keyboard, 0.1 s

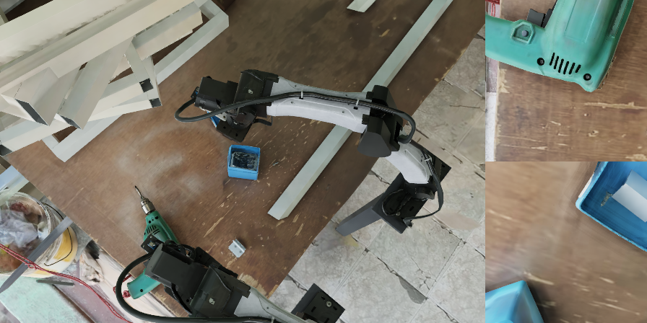R -20 1009 368, -15 98 11, 47 -3 88, 5. L -116 937 27, -32 93 16, 59 6 81, 44. Camera 1135, 0 96 27, 100 0 0

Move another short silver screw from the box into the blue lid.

R> a3 f3 w12 k1 e4 j1 x3 L> d1 w3 e1 x18
